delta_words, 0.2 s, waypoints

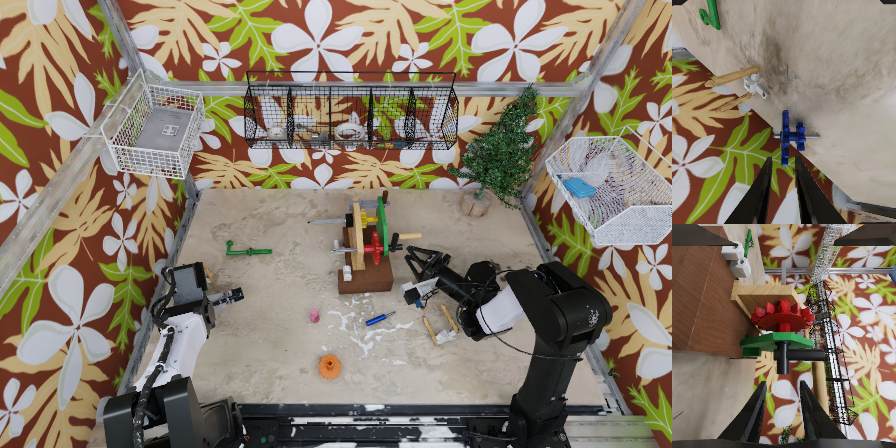R 193 735 516, -72 0 70, 0 -100 0, 35. L -350 782 386, -44 78 44, 29 59 -76, 20. Camera 874, 0 77 64, 100 0 0

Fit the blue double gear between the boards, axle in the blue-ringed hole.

R right 0 tipaway 0 open 1 L right 2 down 6 away 1 cw 3 close 1
